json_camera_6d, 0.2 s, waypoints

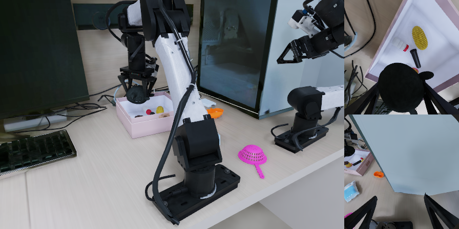R 370 -178 765, -47 22 85, 82 -26 52, 92. L -121 -74 848, -2 92 40, 87 22 -44, 75. Camera 377, 0 -91 -41
{"right": {"position": [0.370, -0.178, 0.765], "rotation": [-0.340, -0.939, 0.059, 0.815, -0.263, 0.516], "gripper": 0.092}, "left": {"position": [-0.121, -0.074, 0.848], "rotation": [0.494, -0.337, 0.802, 0.869, 0.216, -0.445], "gripper": 0.075}}

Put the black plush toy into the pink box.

{"right": {"position": [0.370, -0.178, 0.765], "rotation": [-0.340, -0.939, 0.059, 0.816, -0.263, 0.516], "gripper": 0.092}, "left": {"position": [-0.123, -0.051, 0.855], "rotation": [0.509, -0.331, 0.795, 0.861, 0.200, -0.468], "gripper": 0.035}}
